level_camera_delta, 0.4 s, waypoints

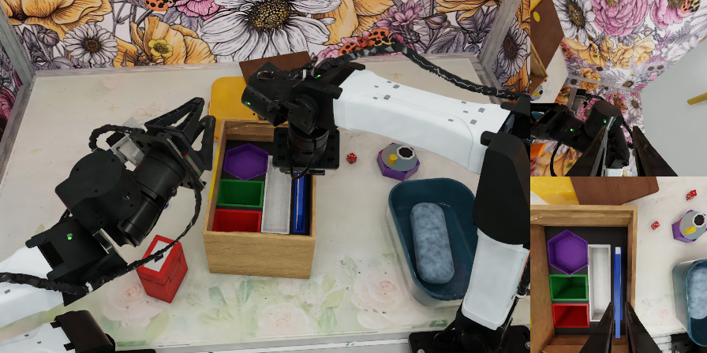R 65 648 527, 3 94 34, 100 -1 -6, 15. L -86 466 470, 45 -15 88, -35 -94 2, 32. Camera 813, 0 79 61, 100 0 0

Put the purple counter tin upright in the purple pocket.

R530480540502486506501 L500500500501500499501
